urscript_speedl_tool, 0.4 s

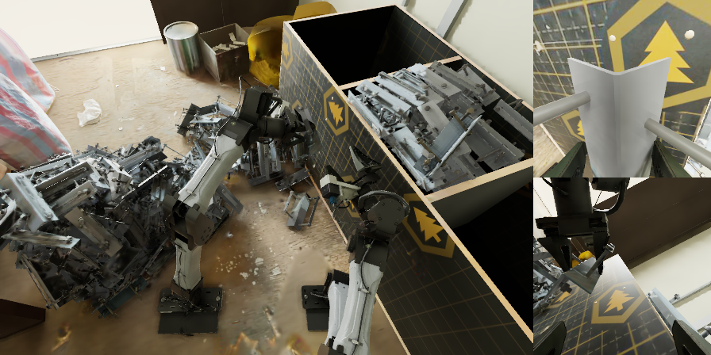R 197 549 424, -39 -21 90, 46 -89 -1, 90. L 123 585 553, 91 36 22, 37 -93 2, 56. Camera 964, 1 83 56, 100 -1 0

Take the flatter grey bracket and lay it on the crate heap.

speedl(in_tool([-0.026, -0.089, 0.002, 0.10, 0.04, -0.08]), a=5) # right
rq_move(5) # right
speedl(in_tool([0.000, 0.000, 0.000, 0.00, 0.00, 0.00]), a=5) # left
rq_move(214) # left
